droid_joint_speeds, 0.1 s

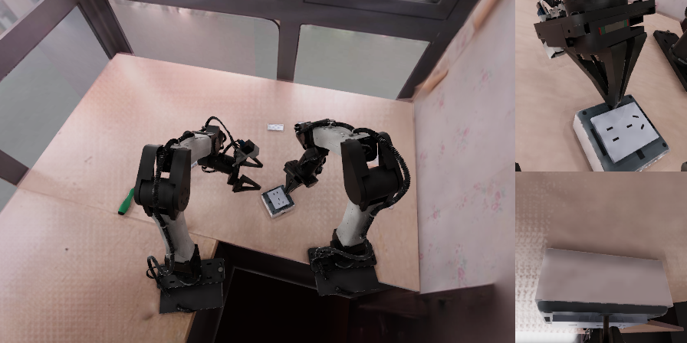R joints 11 101 61 -66 -33 62, 216 -95 58, -34 49 -80, -83 -56 0, 5. L joints -15 109 65 -51 68 78, 259 -1 103, -27 -88 -38, -95 17 28, 94. Camera -142 23 865, 48 -3 -88, -10 -99 -2

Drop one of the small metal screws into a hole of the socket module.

[0.00, 0.00, 0.00, 0.00, 0.00, 0.00, 1.00, 0.00, 0.00, 0.00, 0.00, 0.00, 0.00, 0.00]
